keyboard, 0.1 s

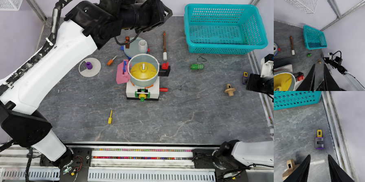R 481 641 296, 13 86 49, 97 -1 -24, 43. L 74 352 389, 73 45 51, 63 -73 -27, 20. Camera 693, -3 92 38, 100 3 0

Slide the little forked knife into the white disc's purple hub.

R> d1 f4 w2 L> x1
